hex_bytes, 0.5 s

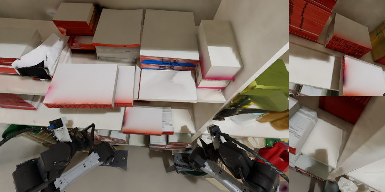R 296 675 166, -16 63 76, 91 -20 37, 73. L -239 610 185, 21 44 87, 89 -46 3, 89. Camera 887, 1 87 48, 100 -1 0

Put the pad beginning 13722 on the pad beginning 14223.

85C66CAAA87B7515495FC9778B86BC68289B50C19B
